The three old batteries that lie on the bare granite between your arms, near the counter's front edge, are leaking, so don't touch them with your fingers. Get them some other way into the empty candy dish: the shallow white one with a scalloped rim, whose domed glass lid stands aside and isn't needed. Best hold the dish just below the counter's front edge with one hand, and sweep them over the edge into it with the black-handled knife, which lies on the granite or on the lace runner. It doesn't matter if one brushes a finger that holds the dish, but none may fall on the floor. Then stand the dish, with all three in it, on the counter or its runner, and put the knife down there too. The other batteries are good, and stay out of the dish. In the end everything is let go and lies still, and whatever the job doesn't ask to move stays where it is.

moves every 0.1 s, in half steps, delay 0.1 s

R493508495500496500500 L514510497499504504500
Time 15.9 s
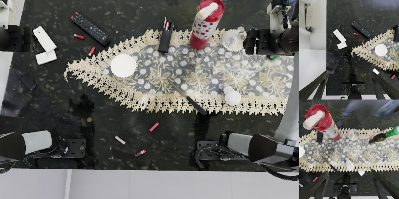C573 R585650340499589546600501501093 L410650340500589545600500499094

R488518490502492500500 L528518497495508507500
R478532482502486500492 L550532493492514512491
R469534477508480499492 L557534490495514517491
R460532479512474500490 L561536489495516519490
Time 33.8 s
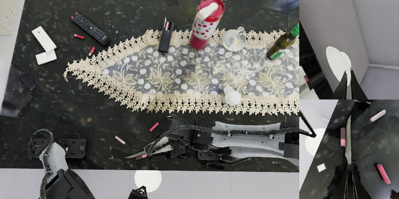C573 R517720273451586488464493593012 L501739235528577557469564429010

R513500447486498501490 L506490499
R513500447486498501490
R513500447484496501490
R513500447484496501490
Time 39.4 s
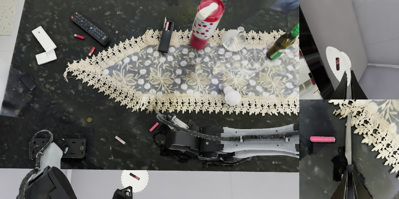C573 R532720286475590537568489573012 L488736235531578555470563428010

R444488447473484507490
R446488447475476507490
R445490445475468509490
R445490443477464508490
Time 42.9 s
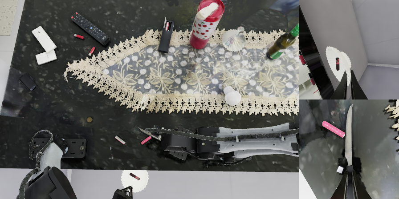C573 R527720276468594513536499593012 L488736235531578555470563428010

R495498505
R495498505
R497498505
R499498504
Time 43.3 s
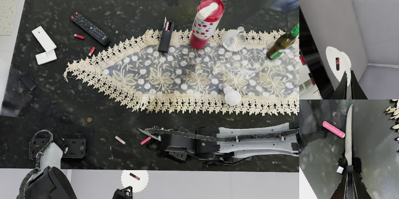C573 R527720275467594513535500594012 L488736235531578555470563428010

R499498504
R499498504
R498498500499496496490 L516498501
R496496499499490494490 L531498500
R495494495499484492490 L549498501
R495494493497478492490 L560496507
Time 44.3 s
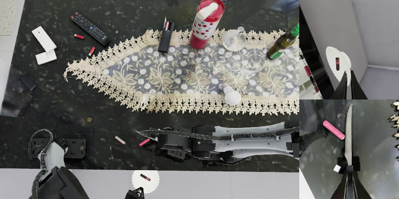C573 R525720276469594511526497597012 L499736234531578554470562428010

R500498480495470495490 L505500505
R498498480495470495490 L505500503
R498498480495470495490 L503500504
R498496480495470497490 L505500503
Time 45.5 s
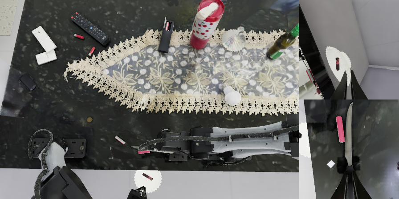C573 R524720271469595502497497600012 L500736235531578555469563429010

R502496477495496497490
R502496487
R502496489
R502496491
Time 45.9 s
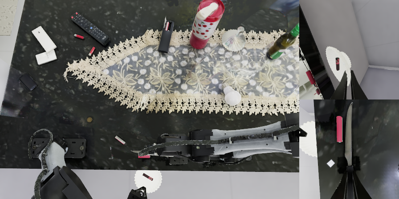C573 R524720268469595501493497600012 L501736234531578555470563428010

R502496491
R503496493
R501496494
R501498496
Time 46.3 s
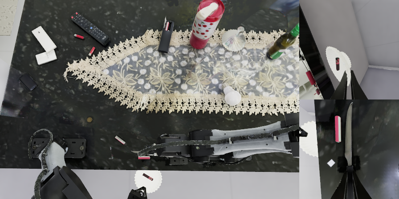C573 R524720268469595500494498600012 L501736234531578555470563428010

hold
hold
hold
hold
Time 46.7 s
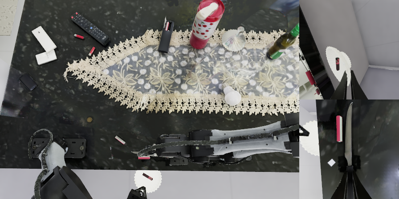C573 R525720268470595499493499600012 L500736235531578555470563428010

R500500490 L486498499
R501500482 L469498498
R499500474 L465498498
R500500476500500500490 L470492491
R498500476 L486484488493496495491
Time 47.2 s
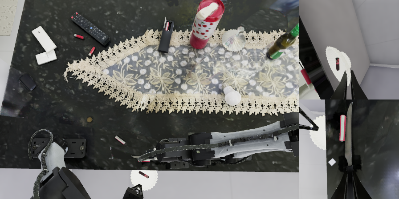C573 R525720264470595497491500600012 L496738236529577557467564430010

R496500478 L496482487493496493491
R496500478 L500482488493496493491
R496500480504506499490 L500484490493496495491
R496500480504506499490 L498486490493498497491
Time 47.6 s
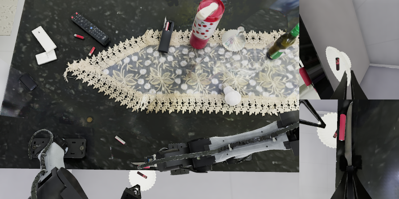C573 R525720258471596495489502599012 L495738236530577557468564430010

R497500482504506499490 L500486490493498497491
R499500482504508501490 L499488492495498497491
R499500482504508501490 L497494494
R497500482504506501490 L495498497
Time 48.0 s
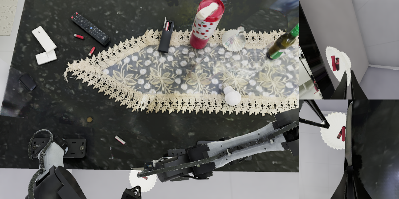C573 R525719254472596495489502599012 L496736235532577555471563428010

R495500483504506501490 L496500501
R494492489505506503490
R492482491505506505490
R490460502505508507490
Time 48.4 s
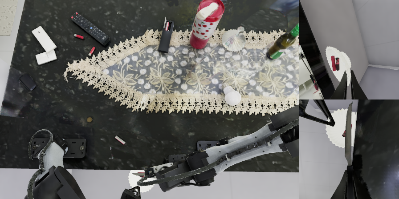C573 R526719250473596495489502599012 L495736235531577555471563428010

R491440506506506509490
R486426521506504511490
R482422534506500511490
R474448560508496509490 L486500499
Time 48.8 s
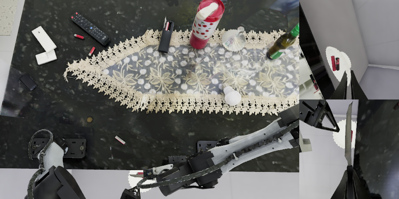C573 R524710248469595494491503600012 L495736235531577555471563428010

R465472578509490504490 L471500499
R462490580509482502490 L451502499
R456494571507474503490 L439502501
R449496566505470505490 L435502502
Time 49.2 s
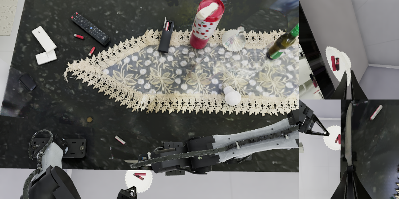C573 R519706261468595498493500600012 L490736234531577555470563428010

R444494563503470508490 L436502504
R439492564502470512490 L452502505
R435490565502470512490 L467504506
R435492567503470514490 L483504507
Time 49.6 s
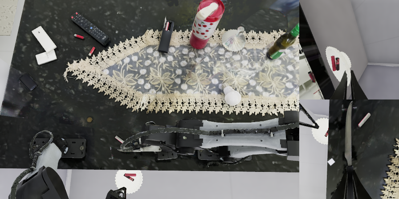C573 R512706272470595495485500599012 L482736234532578554469563428010

R435492567502470512490 L489502508
R437492566502472512490 L492502510
R437492566502472512490 L492502510
R441496568502472512490 L492502510
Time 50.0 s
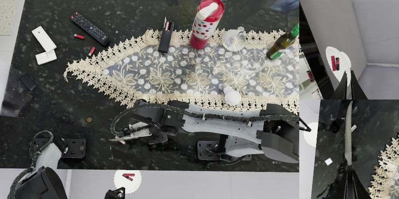C573 R505706282469595492477501597012 L481736234532578554471562427010

R443500567502474510490 L491502508
R453522553503476508490 L493502507
R464538537503480506490 L495502505
R480542522503484504490 L496502503
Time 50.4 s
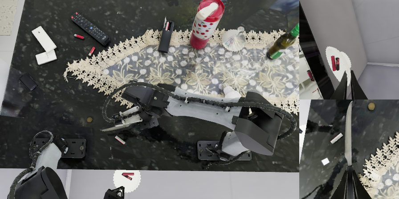C573 R496708294467594489468500595012 L481736234531578555471563428010

R484540513503490504490
R488534510503494504490
R493534505502496502490
R500536502
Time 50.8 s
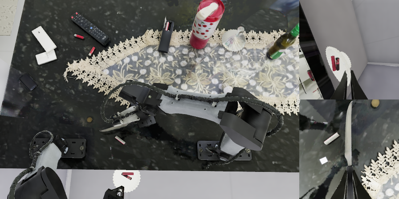C573 R494712296468594488464499593012 L480736235531578555471563428010

R504534501502498498490
R507532503503498493490
R507532503506498489490
R507534503507498484490
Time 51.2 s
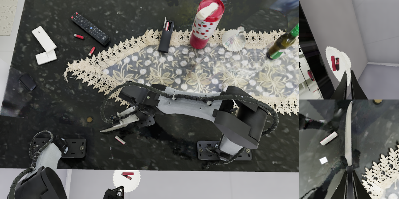C573 R493716296469594488464500593012 L480736235531578555471563428010

R505530503508498486490
R503518506506498491490
R503510508505500495490
R503506506505500495490
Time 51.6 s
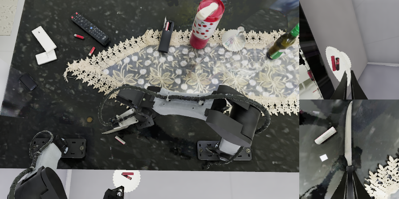C573 R494719296474596490463500593012 L480736235531578555471563428010

R503506504
R503506504
R505508503
R505508503
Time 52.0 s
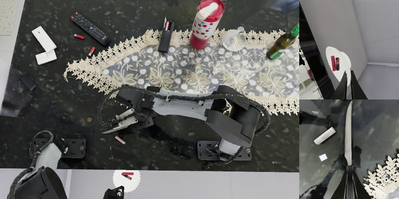C573 R494719296474596491462499593012 L480736235531578555471563428010

R507508503
R506508501
R506506501
R506506501
R506506501
R506506501
R504504501
R504504501
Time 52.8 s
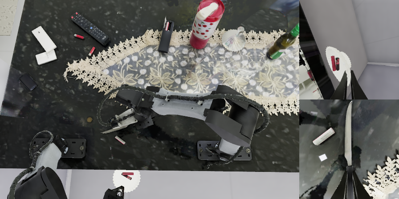C573 R493719296474596491462499593012 L480736235531578555471563428010

R506504501
R506504501
R504504501
R504504499
R506502499
R506502499
R506502499
R504502499
R504502499
R504502499
R508502488
R512504477
R514504465
R518500456
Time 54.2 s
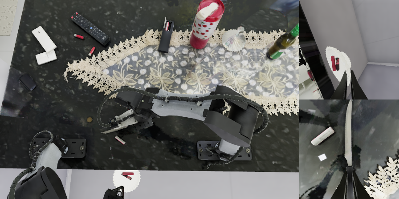C573 R493720296474596493463497593012 L480736235531578555471563428010

R521500447495500497490
R522500445493500497490
R522500443489500498490
R522500441489500498490
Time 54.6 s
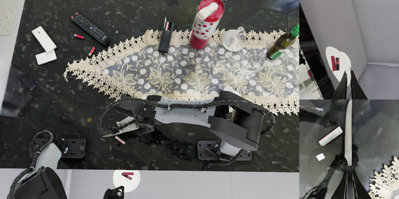C573 R494720292475597497463493593012 L480736235531578555471563428010

R521500439487500498490
R521500437487498498490
R521500437486498499490
R500500500500500500490
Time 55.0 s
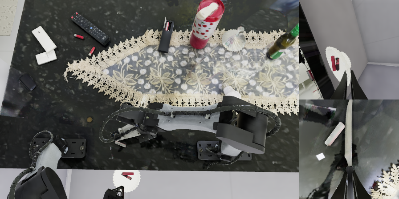C573 R496720287475597498463492593012 L480736235531578555471563428010

R500500500
R497498507
R496498503
R496498503
